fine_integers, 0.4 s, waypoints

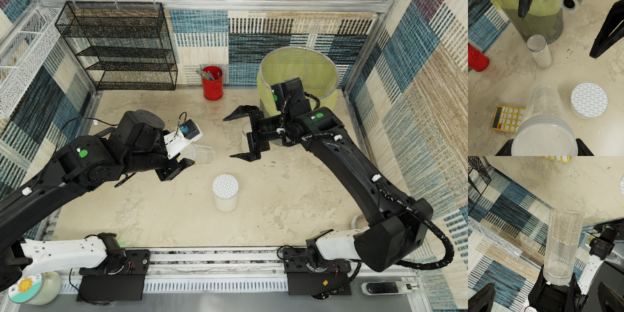R 259 -47 297, 14 85 -51, -83 -18 -52, 94. L 214 73 290, 50 -49 -71, -83 -50 -24, 55. Camera -129 -45 842, 52 -1 -85, -1 -100 1
25932,-4715,29739,-18322,10988,4537,9371,21400,7299,28984,23434,-14705,11114,5505

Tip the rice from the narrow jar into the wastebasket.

25451,-3358,30009,-18315,10652,5098,9400,21391,6971,32306,22456,-14473,13061,1454
